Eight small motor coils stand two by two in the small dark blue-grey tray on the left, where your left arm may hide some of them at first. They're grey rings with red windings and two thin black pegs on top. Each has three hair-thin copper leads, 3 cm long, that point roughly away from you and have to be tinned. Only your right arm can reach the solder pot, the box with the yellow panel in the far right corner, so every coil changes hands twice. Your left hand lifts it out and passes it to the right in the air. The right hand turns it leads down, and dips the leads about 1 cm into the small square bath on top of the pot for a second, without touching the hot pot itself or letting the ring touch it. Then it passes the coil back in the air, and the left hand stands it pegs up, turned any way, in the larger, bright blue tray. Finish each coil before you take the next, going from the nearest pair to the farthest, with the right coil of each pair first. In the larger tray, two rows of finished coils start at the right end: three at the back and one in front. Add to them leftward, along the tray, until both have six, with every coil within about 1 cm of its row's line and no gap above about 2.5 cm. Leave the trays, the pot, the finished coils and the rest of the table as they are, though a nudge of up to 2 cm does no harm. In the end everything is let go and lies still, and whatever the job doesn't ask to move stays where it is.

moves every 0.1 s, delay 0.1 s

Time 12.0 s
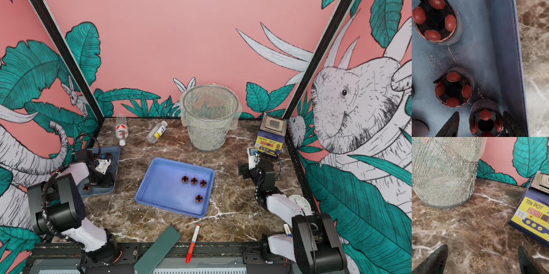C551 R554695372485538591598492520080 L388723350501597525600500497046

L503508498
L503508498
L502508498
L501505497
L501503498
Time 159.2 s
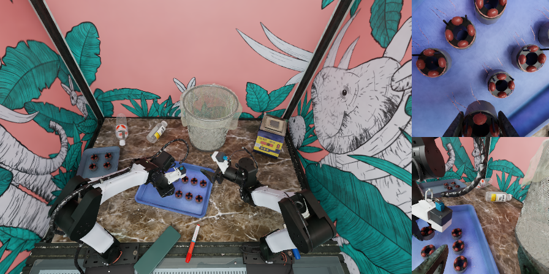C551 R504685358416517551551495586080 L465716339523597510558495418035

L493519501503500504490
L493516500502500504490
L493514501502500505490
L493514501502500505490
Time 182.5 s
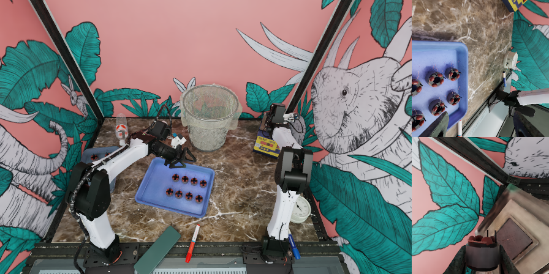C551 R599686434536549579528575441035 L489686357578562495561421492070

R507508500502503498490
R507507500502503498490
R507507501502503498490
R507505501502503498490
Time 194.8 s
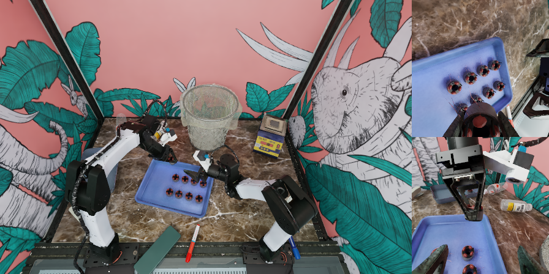C551 R485685358410517541540495591080 L468690361557582498573449455035

L478542502515520520490
L480540504516520519490
L483540503516520519490
L486538503517520519490
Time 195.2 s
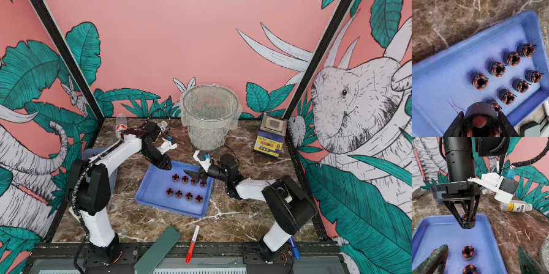C551 R485685358410517541540495591080 L461703361540591500572469438035

L489536504518520519490
L491533506518519518490
L494520508515514514490
L495516509511509509490
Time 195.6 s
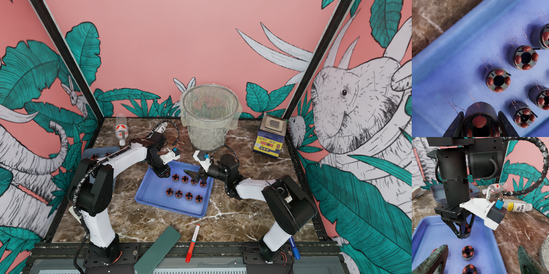C551 R485685358410517540540495591080 L458715359525597506562489423035

L497513509507505505490
L497516505504504503490
L498517502502503503490
L498518500501502503490
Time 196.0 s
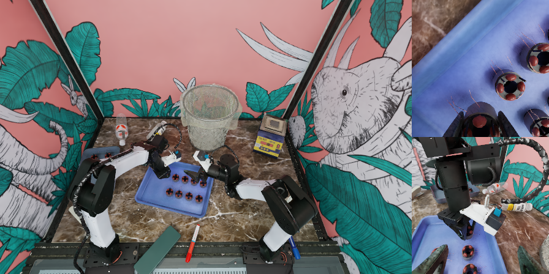C551 R485685358410517540540495591080 L457718362522597512559497419035

L498516499500502503490
L498517498499502503490
L498518498498502503490
L498520497498502503490
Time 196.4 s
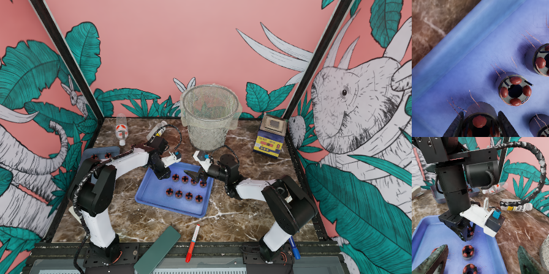C551 R485685358410517540540495591080 L457720362522596515559499419035

L498520496498502503490
L497517496498502503490
L498514497498502503490
L498512498498502503490
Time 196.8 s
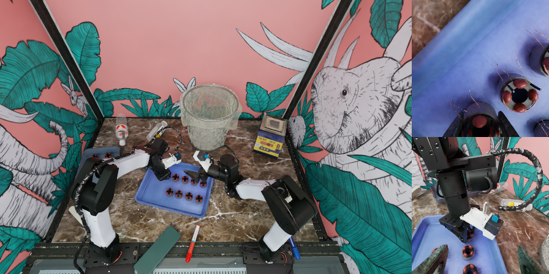C551 R485685358410517540540495591080 L457723362522596515559499419035

L498512497497502503490
L497511496497502503490
L497510496497502503490
L498508497498502503490
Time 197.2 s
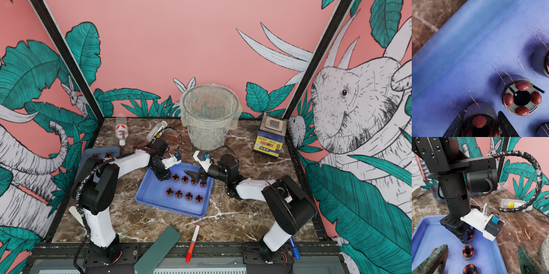C551 R485685358410517540540495591080 L457724362522597514559498419035

L498505498
L499502498
L499502498
L499502498
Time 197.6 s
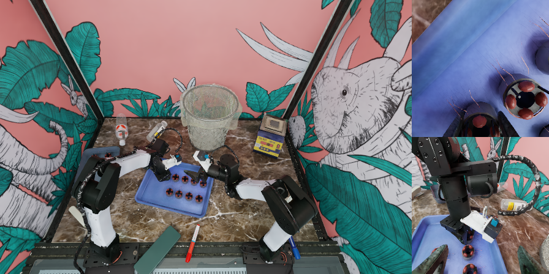C551 R485685358410517540540495591080 L457725362521597513557499418035

L499502498
L499501498
L499502498
L499502498
L499501498
L499501498
L499501498
L499501498499499500514
L499501499499499500512
L499501499499499500509
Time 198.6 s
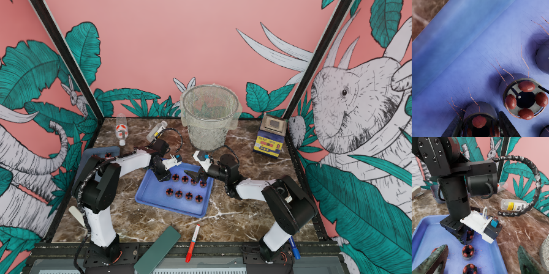C551 R485685358410517540540495591080 L457725362520597513557499418042

hold
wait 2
L500485501
L500470501
L501460501
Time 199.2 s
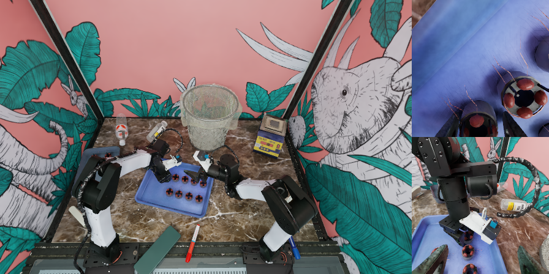C551 R485685358410517541540495591080 L457725361519598511557498418046

L489457506503498499508
L474459507503497498508
L465464507503496499500
L459470509503495499500
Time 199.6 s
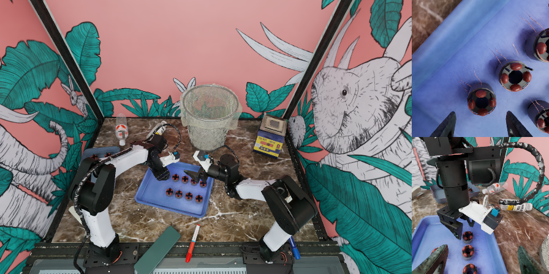C551 R485685358410517541540495591080 L452718361517598509559497420054

L460474509503495499500
L461476509503496499500
L460477510504495498500
L460477511505495498500
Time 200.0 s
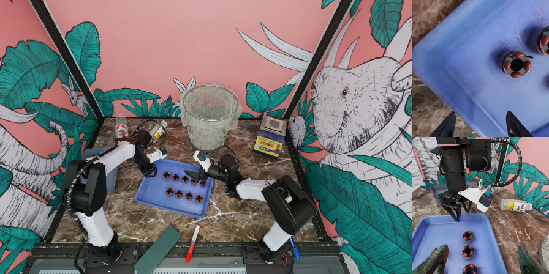C551 R485685358410517541540495591080 L438715362515599507566496425054

L461478510505495498500
L461478511505496499500
L461479511505496499500
L461481511505496499500
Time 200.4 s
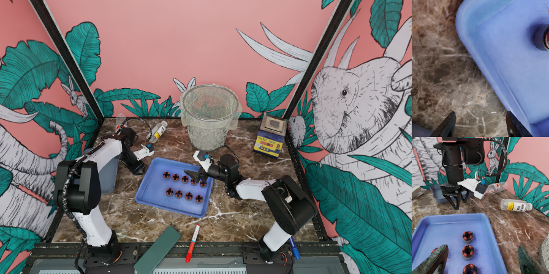C551 R485685358410517541540495591080 L424713364513599508572496431054

L460484510504495499500
R500500500501498500500 L459487510503495499500
R500500501502498500500 L459489510502495500500
R499500500503496500500 L459493510501495500500
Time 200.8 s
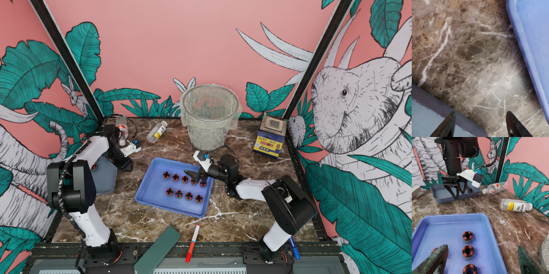C551 R485685358410517540540495591080 L409710366512599510578497438054

R498500500503496500500 L459495508501496500500
R498501500503495500500 L459495508501496500500
R497501500502495499500 L457494508501495500500
R497501501503495499500 L457494509501495501500
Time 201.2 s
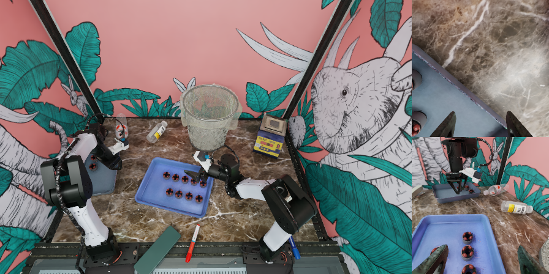C551 R485685358409516539538492592080 L397710367511599509582496443054

R496500501503495500500 L457495508501495501500
R496499502503495500500 L457497507501495501500
R496498502503495500500 L456498507501494501500
R496495502504495500500 L459498506501495502500
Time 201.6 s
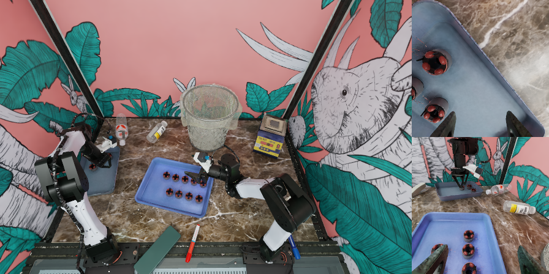C551 R485686357408517536535491593080 L382711370510599509587496451054

R496495503503496500500 L470497505501497502500
R496496503502497500500 L476498504501498501500
R496498503 L480500504
R497499503 L480501504501499501500
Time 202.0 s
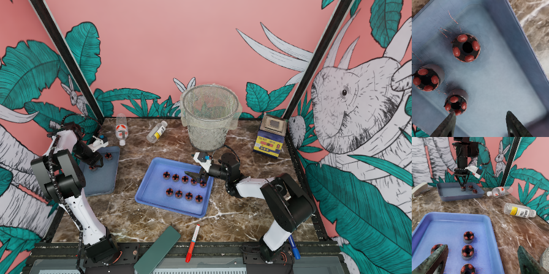C551 R485685357407516534532488594080 L372713371508599509589496455054

R498499502 L481501504
L484499504
L486497505
R500502500 L487497504502499501500
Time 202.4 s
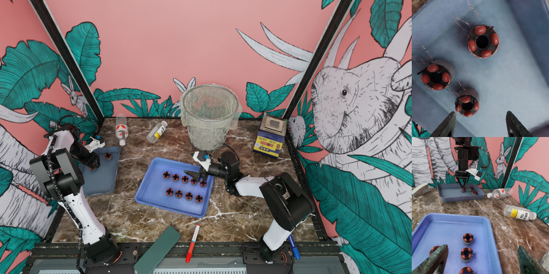C551 R484685358407515533531487594080 L367715371508599508590496457054

R500503500 L487497504
R500503500 L487497503
R500502501 L489497503
L491496503
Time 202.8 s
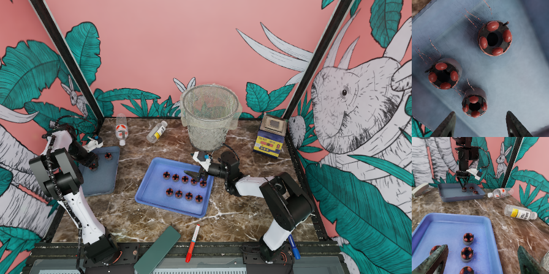C551 R484685358407515532531488594080 L364716372508599508590496458054

L494495503
L495494503
L495493502
L495493502
L495493502
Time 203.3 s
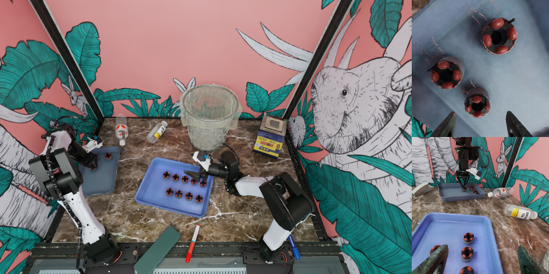C551 R484685358407516532531488594080 L364716372508599508590496458054

L496494502
L498495502
L500497502
L500497501
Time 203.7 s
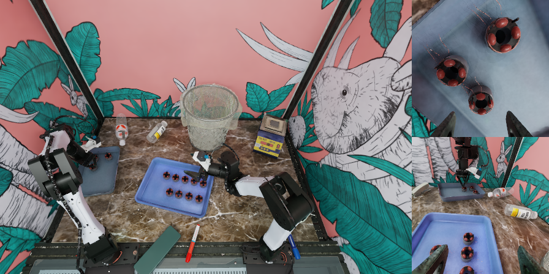C551 R484685358407516532531488594080 L362716372507599509590497457054

L500498501
L501498501
L501498500
L501498500
L501498500
L501498500
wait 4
L500506500
L500512499501500500500
L501517498501501500500
L500518498
L499514500
L497510502503501501500
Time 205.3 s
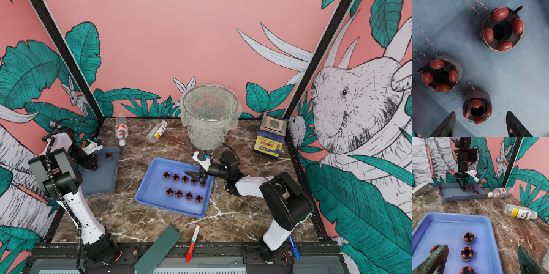C551 R484685358407516532531488594080 L363720371508599508590496457054

L498510502
L499510502
L499510502
L499511501
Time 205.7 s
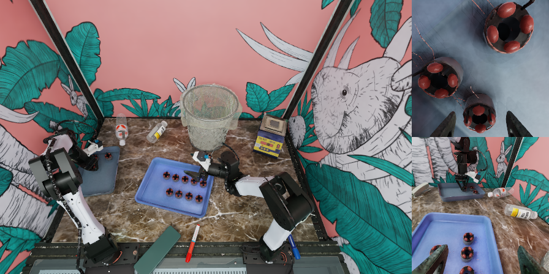C551 R484685358407516532531488594080 L363722371507599509590498457054

L500510500
L500509500
L500507499
L500506499
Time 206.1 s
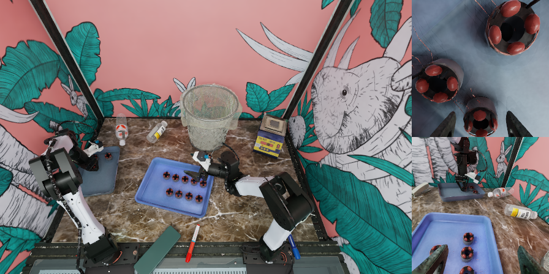C551 R484685358407516532531488594080 L362723372506599510590499456054

L500506499
L501506499
L501505499
L501504499
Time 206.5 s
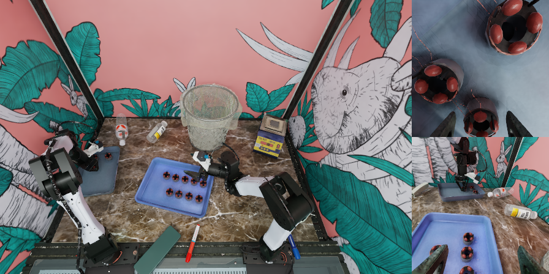C551 R484685358407516533531488594080 L362724371507599510590499456054

L500503500
L500502500
L500502500
L500502500
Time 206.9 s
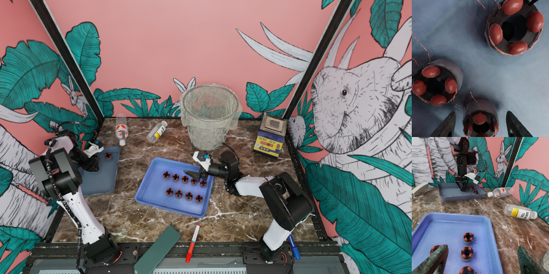C551 R484685358407516533531488594080 L362724371507599511590499456054

L500502500
L500502500
L501502500
L500502499
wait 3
L500504500
L501506500
L501505500
L500504499
L501503499
L501503499
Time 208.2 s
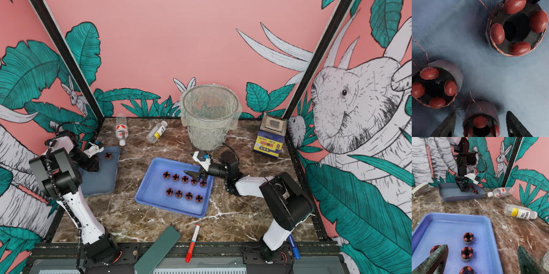C551 R484685358407516533531488594080 L362725372507599511590499456054

L501503499
L501502499
L501502499
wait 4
L500500500500500500468
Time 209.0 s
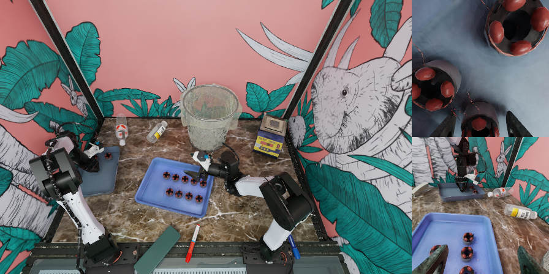C551 R484685358407516533531488594080 L363725371507599510590498456054

L500500500500500500468
L500500500500500500483
L500500500500500500488
L500500500500500500488
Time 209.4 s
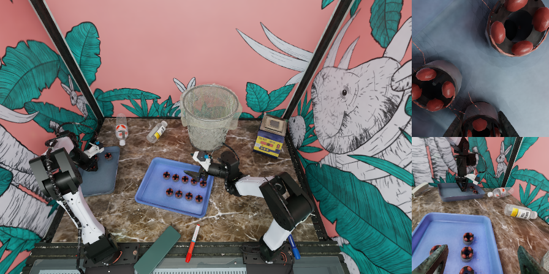C551 R484685358407516533531488594080 L362725371507599511590499456035

L501500500500500500488
L500481500
L500462500
L516446499498498495490
L531436499497497491490
L543441496497496489490
L552449492496496488490
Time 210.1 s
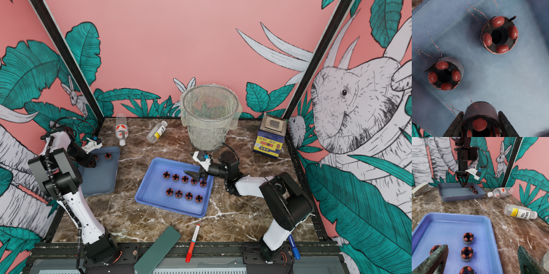C551 R484685358407516533531488594080 L364717372510599508590495457035

L554454490497496488490
L538460494499496492490
L535461496502495493490
L537461497504495494490
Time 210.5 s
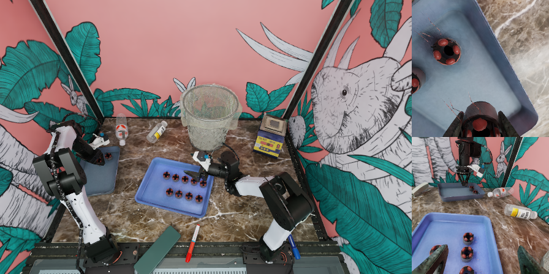C551 R484685358407516533531488594080 L379709370522597502589480460035

L544459497505495493490
L538465496504496494490
L539468495503496492490
L540471494503495491490
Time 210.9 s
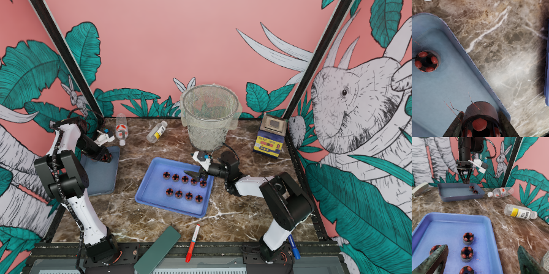C551 R484685358407516533531488594080 L389702370527596505589477462035

L547471492502495490490
L539472494503496492490
L540469496503496492490
L541470495502496491490
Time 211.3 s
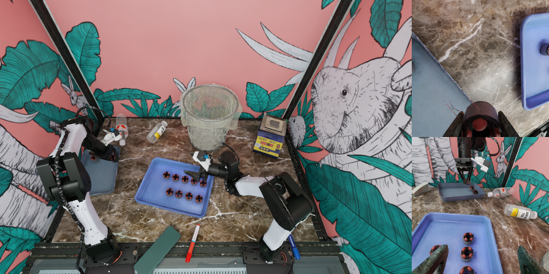C551 R484685358407516533531488594080 L400698368534594506588470464035

L546471493501496489490
L539474493502497490490
L540473493501496489490
L541472493500495489490
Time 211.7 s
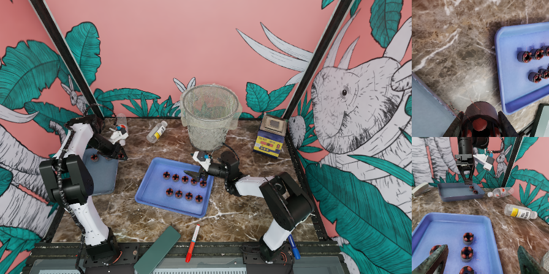C551 R484685358407516533531488594080 L411695368541591506586463466035

L548471493499496487490
L541473493500497489490
L541473492499497489490
L541473491497496488490
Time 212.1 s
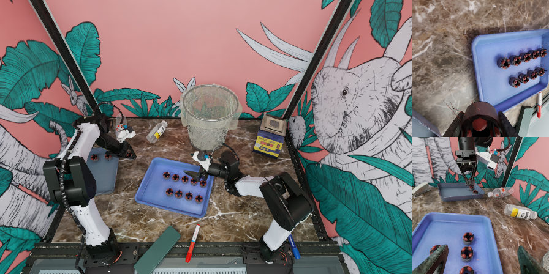C551 R484685358407516533531488594080 L423691367549587505583455468035

L548472490496496487490
L540474491497497488490
L540473491496496488490
L541472491494495487490
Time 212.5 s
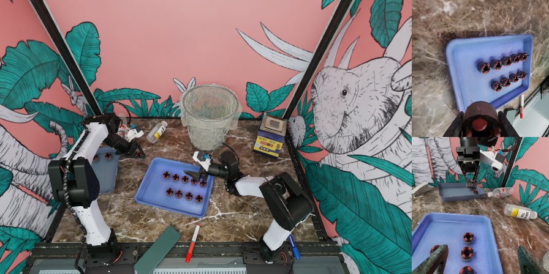C551 R484685358407516533531488594080 L434689366556583501580446473035

L547471490493495487490
L540473491495497488490
L541473492495496488490
L542472494495495488490
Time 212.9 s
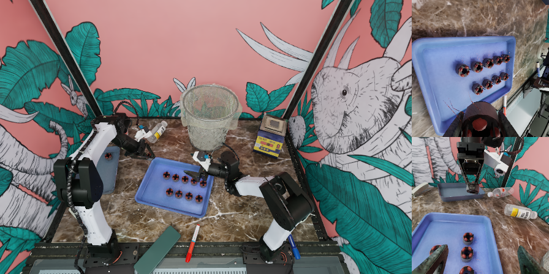C551 R484685358407516533531488594080 L446686364563577496575437480035

L547472494494494487490
L540474495496496489490
L540475495498496488490
L541476495498495487490
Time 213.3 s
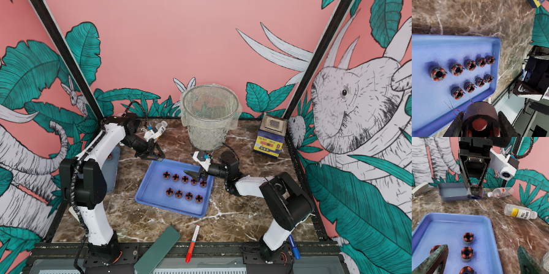C551 R484685358407516533531488594080 L457684362569572492571431488035

L547476494499495486490
L540474494501496488490
L540476496503497489490
L539478498504497491490
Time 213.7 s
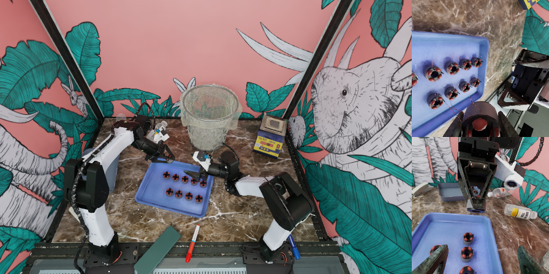C551 R484685358407516533531488594080 L469684360574567491567426494035

L540482497504498492490
L539482496504499493490
L531484498505498494490
L523485501506498494490
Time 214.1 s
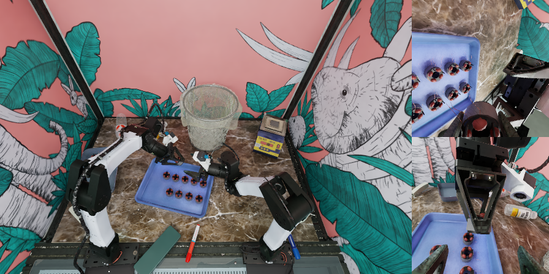C551 R484685358407516533531488594080 L479686358576565491565424496035

L518487501506498495490
L516486501507499495490
L515485501507499496490
L513484501507499496490
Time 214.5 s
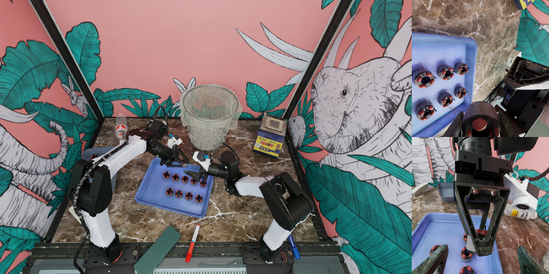C551 R484685358407516533531488594080 L483688358577564491564423498035

L512484502507499496490
L512485502508500497490
L512485502508500497490
L510484502508500497490
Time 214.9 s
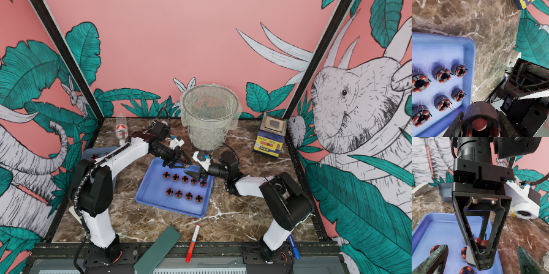C551 R484685358407516533531488594080 L486689357577563491563422498035

L507484502507500497490
L505483503507499497490
L504482503507499497490
L504482503507500497490
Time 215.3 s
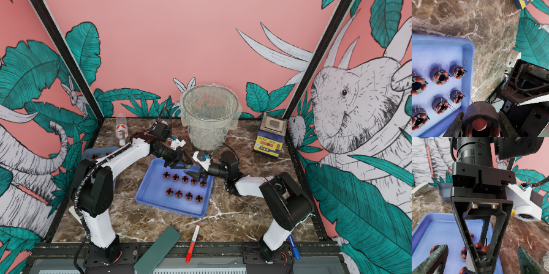C551 R484685358407516533531488594080 L488690357577563492563422497035

L504481502507500498490
L504482502506500498490
L503485502505500498490
L502491503503500498490
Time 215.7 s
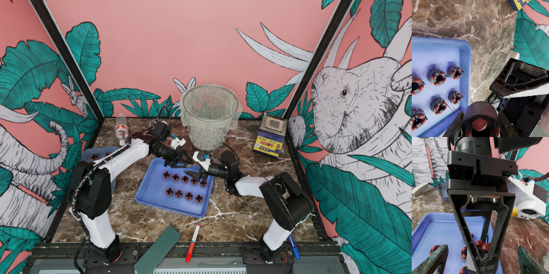C551 R484685358407516533531488594080 L488687357578562494562422495035

L501496504
L501498503
L501499502
L501499502
